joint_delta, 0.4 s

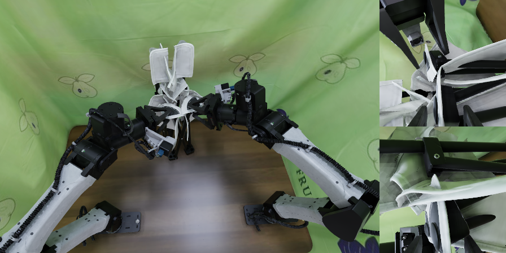R joints 35 72 71 -22 -27 79, 275 -13 348, 41 85 -35, -14 -31 -94, 45. L joints -32 57 59 -20 20 96, 257 73 348, 57 -77 -29, -18 22 -96, 39. Camera -91 23 866, 51 -3 -86, -5 -100 1

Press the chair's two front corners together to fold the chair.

R500498505495517511516 L502501503492507507523
